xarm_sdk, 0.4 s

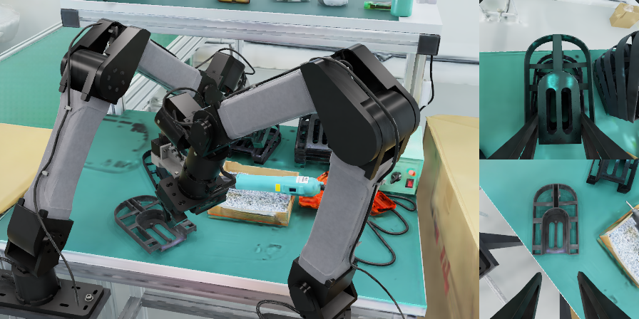R 169 36 84, 28 35 -89, 79 -61 0, 55. L 534 10 66, 69 -23 -69, -16 -97 16, 58. Camera -602 -235 664, 84 19 -50, 22 -98 0
right.set_servo_cartesian([168.9, 36.4, 83.6, 179.8, -26.7, 52.5])
right.set_gripper_position(511)
left.set_servo_cartesian([533.9, 10.2, 66.1, 166.8, -45.1, 0.0])
left.set_gripper_position(538)

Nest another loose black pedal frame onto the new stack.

right.set_servo_cartesian([169.0, 36.4, 83.6, 179.8, -26.7, 52.5])
right.set_gripper_position(512)
left.set_servo_cartesian([529.1, 6.2, 58.6, 167.9, -44.7, -0.1])
left.set_gripper_position(414)
